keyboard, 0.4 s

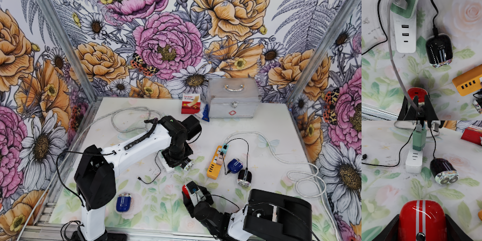R 30 798 272, -44 41 80, 85 -10 52, 57. L -14 711 355, 6 100 5, 86 -7 50, 8. Camera 836, -1 78 62, 100 1 0

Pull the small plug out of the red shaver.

R> a1 s1 x13 L> f1 x8
